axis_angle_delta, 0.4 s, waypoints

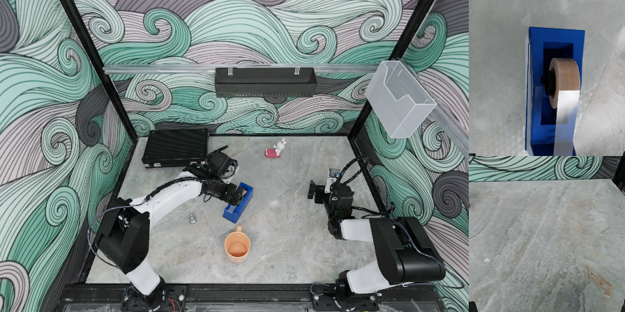R 377 -316 98, 92 -13 -37, -12 -99 5, 96. L 315 65 126, 27 -34 -90, -49 -86 17, 96. Camera -128 36 876, 64 1 -76, 0 -100 -1

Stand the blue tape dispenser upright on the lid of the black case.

left position: 2.3 -3.9 -8.5; rotation: 0.03 -0.69 -0.73 0.8
